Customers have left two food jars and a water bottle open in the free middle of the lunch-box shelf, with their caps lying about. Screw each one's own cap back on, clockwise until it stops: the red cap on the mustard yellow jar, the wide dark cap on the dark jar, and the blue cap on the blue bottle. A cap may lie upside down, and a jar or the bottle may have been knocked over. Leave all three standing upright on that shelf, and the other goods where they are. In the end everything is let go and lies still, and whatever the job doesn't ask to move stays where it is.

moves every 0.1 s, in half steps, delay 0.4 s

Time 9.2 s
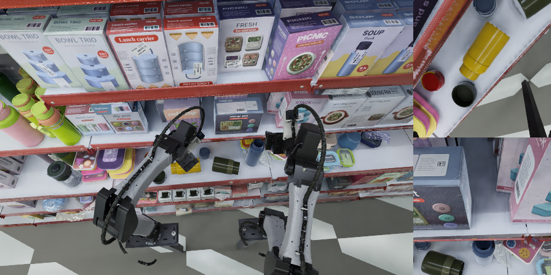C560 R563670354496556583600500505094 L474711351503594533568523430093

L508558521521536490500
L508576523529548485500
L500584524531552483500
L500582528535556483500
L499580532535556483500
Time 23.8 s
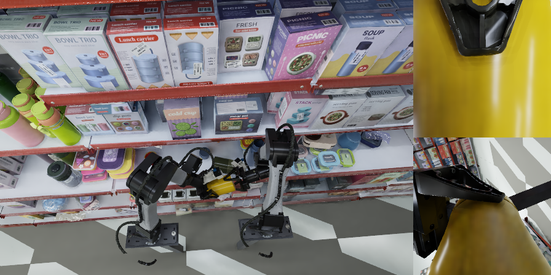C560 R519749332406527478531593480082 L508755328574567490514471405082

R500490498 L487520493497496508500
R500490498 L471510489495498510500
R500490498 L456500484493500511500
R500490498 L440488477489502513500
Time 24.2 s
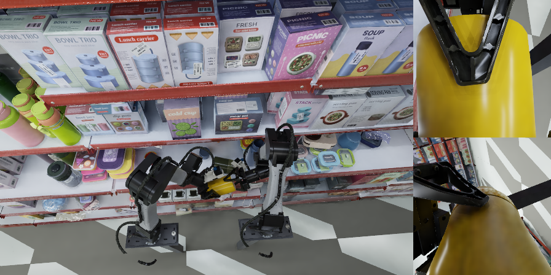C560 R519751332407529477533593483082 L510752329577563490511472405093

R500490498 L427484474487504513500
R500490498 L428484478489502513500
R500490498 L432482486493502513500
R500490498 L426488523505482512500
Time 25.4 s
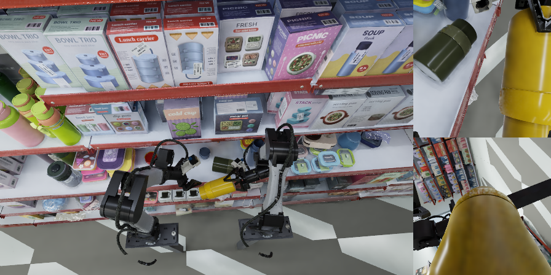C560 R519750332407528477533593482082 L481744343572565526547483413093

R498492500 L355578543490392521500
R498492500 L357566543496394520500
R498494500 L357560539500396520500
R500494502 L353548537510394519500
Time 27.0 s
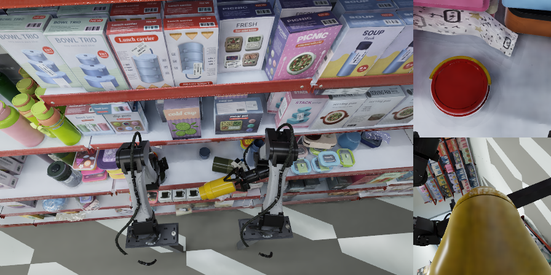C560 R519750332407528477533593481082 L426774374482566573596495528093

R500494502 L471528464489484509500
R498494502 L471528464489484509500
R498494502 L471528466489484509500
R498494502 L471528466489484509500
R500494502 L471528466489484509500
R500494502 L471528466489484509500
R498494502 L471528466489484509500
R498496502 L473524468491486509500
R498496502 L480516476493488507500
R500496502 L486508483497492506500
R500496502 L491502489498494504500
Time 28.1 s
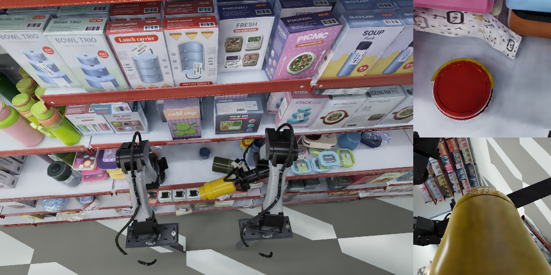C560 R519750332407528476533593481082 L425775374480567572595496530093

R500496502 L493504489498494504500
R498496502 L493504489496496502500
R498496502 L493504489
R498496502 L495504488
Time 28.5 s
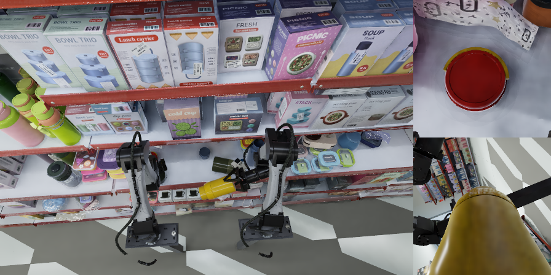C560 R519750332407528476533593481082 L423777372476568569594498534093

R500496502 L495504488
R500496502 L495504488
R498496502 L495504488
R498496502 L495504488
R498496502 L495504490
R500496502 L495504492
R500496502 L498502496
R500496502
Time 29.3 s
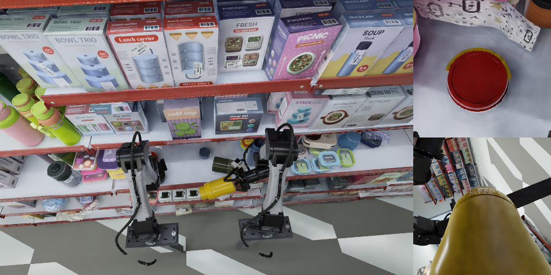C560 R519750332407528476533593481082 L423777372475568569594499535093

R498496502
R498496502 L495510510
R498496502 L490518523500500500500
R500496502 L483528540
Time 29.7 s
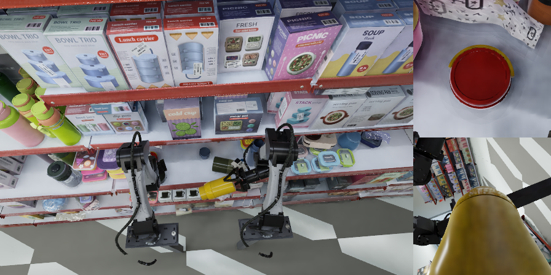C560 R519750332407528476533593481082 L422778371475568569594499535093

R500496502 L480538546
R500496502 L484544546
R498496502 L488548543
R498496502 L492550543498506498500
R498496502 L492548543498506498500
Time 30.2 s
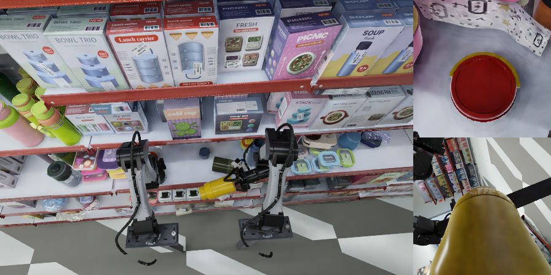C560 R519750332407528476533593481082 L419781376473567569593499537093

R500496502 L493538539500506498500
R500496502 L497528532500506500500
R500496502 L502518518498506500500
R498496502 L505512510498506500500
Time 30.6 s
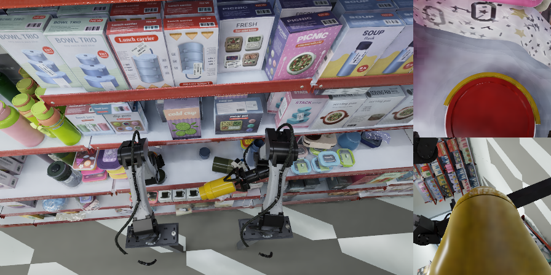C560 R519750332407528476533593481082 L416787382472567569592499539093

R498496502 L507510505498506500461
R498496502 L507508505498506500461
R500496502 L507508505498506500480
R500496502 L507506505500506500481
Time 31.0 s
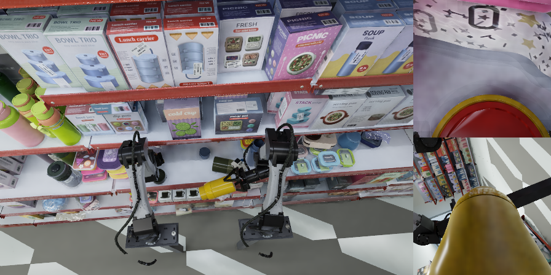C560 R519750332407528476533593481082 L415790387472567569592499539093

R500496502 L507506505500506500481
R498496502 L507506505500506500481
R494496505516498503490 L506490501498506500490
R491496509533496505490 L508474497498506500490
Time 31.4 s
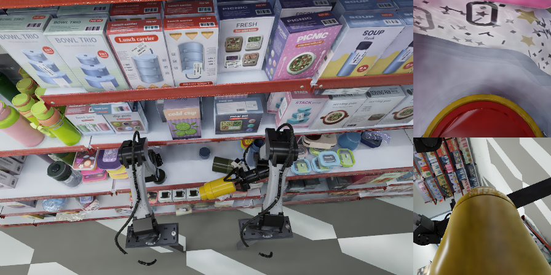C560 R519750332407528476533593481082 L415791387473567569592498538073

R483496516567490510490 L507436507510504499490
R474498522596484514490 L506398520522502498490
R468496521614478516490 L508404505534494477490
R464494523622474517490 L514424481540488456490
R464492525624472519490 L530450431520484430487
R462490527624470521490 L546454406502484413487
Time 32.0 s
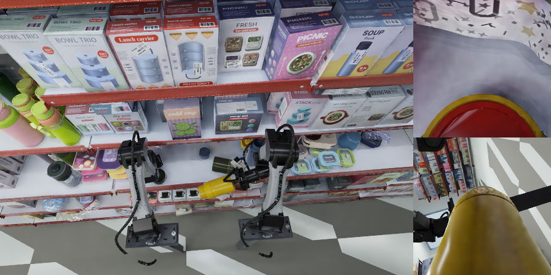C560 R517748332407530479530595502082 L415787384473568568592499538072

R462488529624470521490 L566444410488494407487
R462486527623468523490 L586454408475502404490
R462482529621468524490 L596470409464506407490
R461480532617470524490 L597468413462506409490
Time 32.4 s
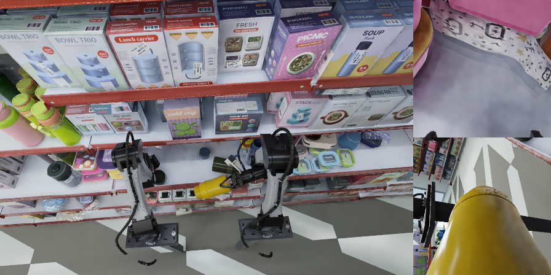C560 R512747331408534481519581555082 L414775377480563575584471547068

R461476532617470524490 L598464405460506411490
R461472532615470524490 L599464393454504412490
R461468536617470526490 L602462383450502410490
R461466536619470526490 L602456379448502410490
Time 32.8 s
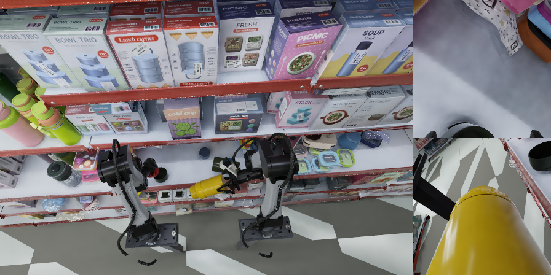C560 R508746331408537483501544590082 L423766364506573568565445553068

R461462534623468525490 L602450379448498408490
R459458534627468527490 L600440381448496406490
R459452534633468526490 L589428396450492406490
R459450532635470526490 L578416411454488408490
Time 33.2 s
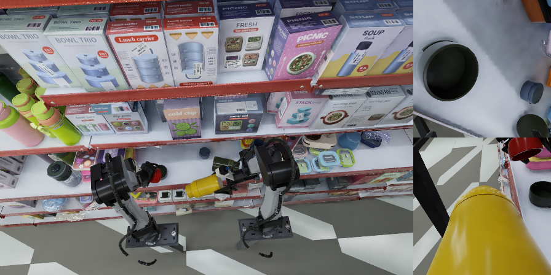C560 R503744331408536486484497599082 L433760351534577554541437566067

R459446532637472526490 L560418434463486417490
R459444534639474526490 L550422449471486424490
R461446536633478524490 L535438467478486438490
R463444533627482523490 L524452482483488449490
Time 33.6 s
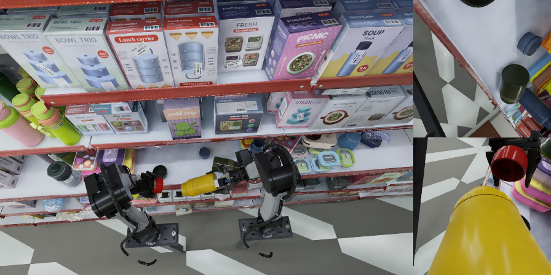C560 R498740331406533488471448580082 L442754335560570538511445583067

R461452532600490519490 L519462492491492465490
R461458532578496517490 L516466499498496474490
R462470527553498513490 L516470501500498482490
R466480525539500511490 L512472503501498484490
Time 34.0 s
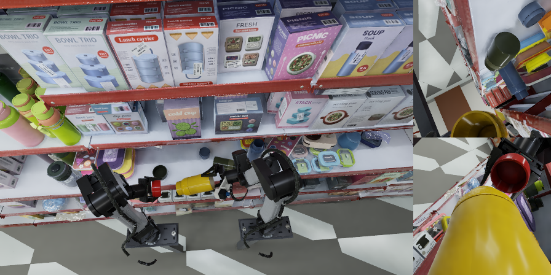C560 R494736330405530489469416544082 L445748329573558535492456589067

R474486524529502509490 L512474503501498484490
R480484528525504508490 L510476503501498484490
R487480531525506510490 L510476503501496486490
R487478531525506510490 L510476503501496486490
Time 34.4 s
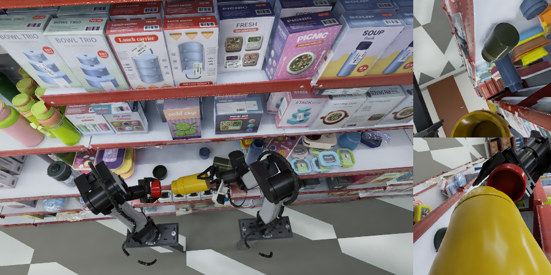C560 R489734329404528490471406517082 L446747328576554535488459590067

R487478531525506510490 L512476503501496486490
R489480529523506508490 L510476503501496486490
R489480529521506508490 L510476503501496486490
R489480529521506508490 L512476503501496486490
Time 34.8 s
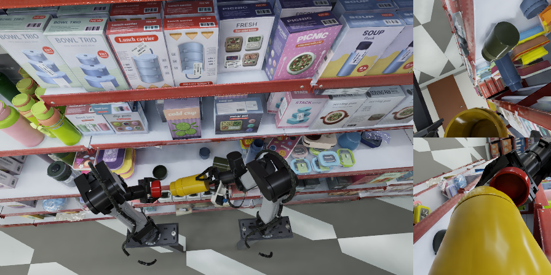C560 R489734329405528489471406516082 L446747328577554535488459591067

R489480529521506508490 L512476503501496486490
R489480529521506508490 L512476503501498486490
R489480529521506508490 L510476503501498486490
R488480527521506508490 L510476503501496486490
R490478523519504508490 L510476503501496486490
R490478519517502509490 L510476503501498486490
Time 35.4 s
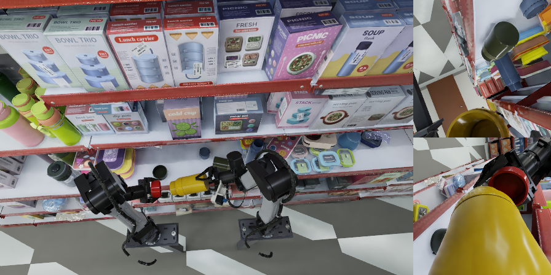C560 R488734329404528490471405515082 L446747328577554535488459590067

R491480517515502507490 L512476503501498486490
R491480515515502507490 L510476503501496486490
R491480515515502507490 L510476503501496486490
R491480515515500509490 L510476503501496486490
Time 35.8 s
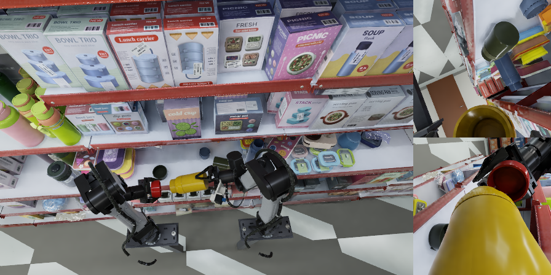C560 R488734331404528492471405513082 L446747328577554535488459590067

R491480515515500509490 L510476503501498486490
R491478515515500509490 L512476503501498486490
R493478513515500509490 L510480503501498488490
R493478513515500509490 L508482503501498490490
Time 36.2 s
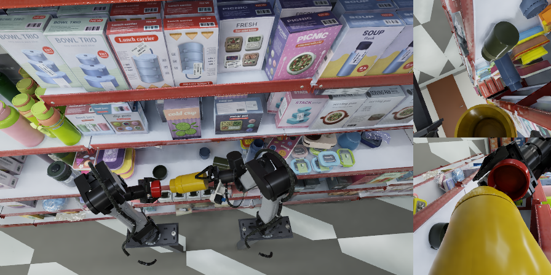C560 R488734331404528493471405513082 L446747328577554535488459590067

R491478513515500509490 L508484503501498490490
R493478513515500509490 L508484501499498490490
R493478513515500507490 L508484501499498492490
R493478513515500507490 L508484501499498492490
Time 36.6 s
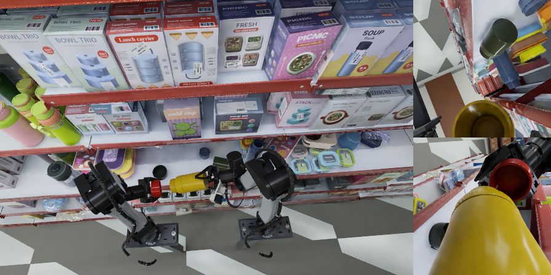C560 R488735331404528493471405513082 L447746328578552535486459590067

R493478513515500507490 L508484501499498492490
R485456513523498514490 L512474505507504483490
R477434512534496519490 L519462506512510475490
R471416511542492524490 L520456516517516466490
R469402509548492526490 L520452520521518462490
R477420512540494523490 L516462521515516467490
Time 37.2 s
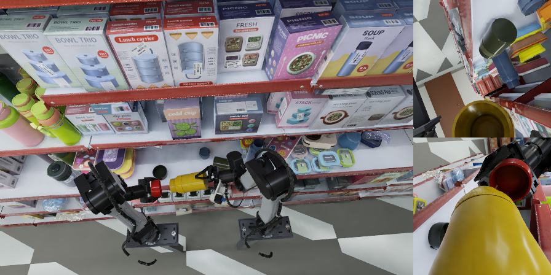C560 R488734331404528493471405513082 L447745329578551536486459590067

R483440514532498517490 L516472517511512471490
R489458515525500514490 L515478509504508480490
R489462515521500512490 L514480501501504484490
R491462515521500512490 L512482497499502488490
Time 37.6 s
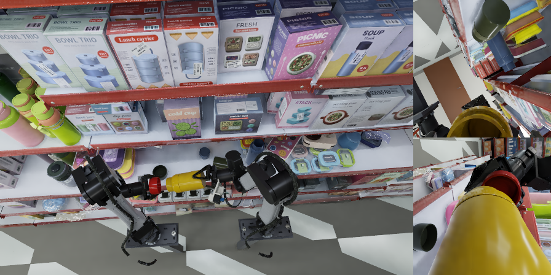C560 R485728330403523492477403503082 L447742332586539533487454588067

R491462515521500512490 L512484497497500490490
R491462515521500512490 L510488499497500492490
R491462515521500512490 L510488499497500492490
R491462515521500512490 L510488499497500492490
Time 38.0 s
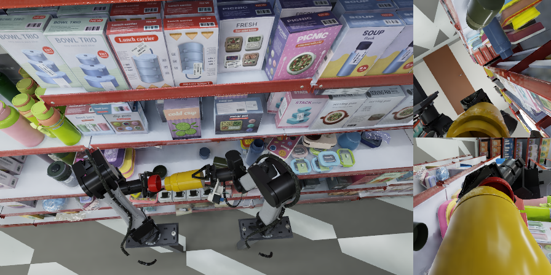C560 R484726330403522492478402500082 L447741334590532531487451586067

R491462515521500512490 L508488499497500492490
R491464513519500512490 L508488497495500492490
R491468513517500511490 L508490497495500492490
R493476509513500507490 L508490497495500492490
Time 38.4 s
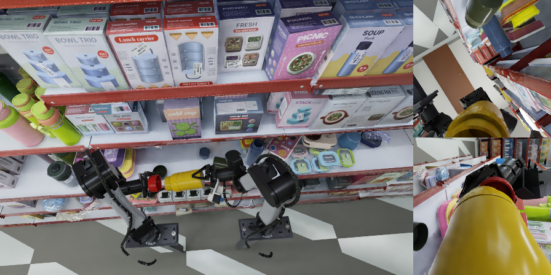C560 R484726330403522492478402499082 L448740334590531531487451586067

R495484507508500505490 L510488497495500492490
R496486504508500503490 L508490497495500492490
R496488504506500503490 L508490497495500492490
R496488504506500503490 L510488497495500492490
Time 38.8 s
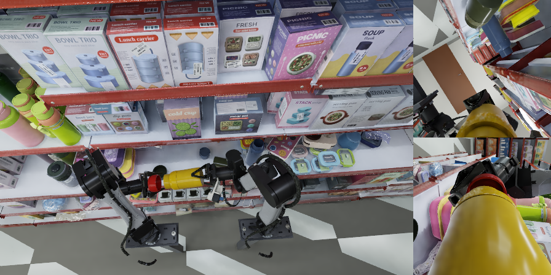C560 R484723331402519493482402494082 L448740334590531531487451586067

R496490504506500503490 L510488497495500492490
R496490504506500503490 L508490497495500492490
R496490504506500503490 L508490497495500492490
R496490504506500503490 L508488497495500492490
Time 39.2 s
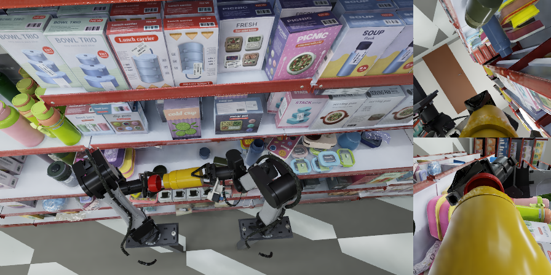C560 R484723331402519493482402493082 L448740334590531531487451586067

R496490504506500503490 L510488497495500492490
R496492504506500503490 L508490497495500492490
R498494504 L508488497495500492490
R498496504 L508490497495500492490
L508490497495500492490
L508490497495500492490
L508488497495500492490
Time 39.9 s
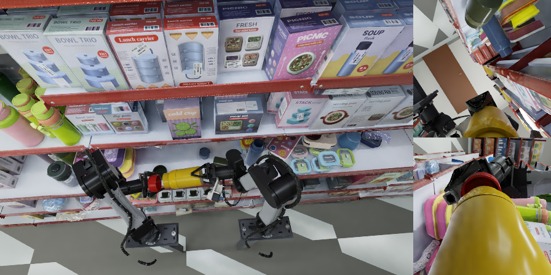C560 R483722332402517494483402491082 L448740334590531531487451586067

L508488497495500492490
L508490499497500492490
L508492499497500494490
L506492499497500494490
L506494499497500494490
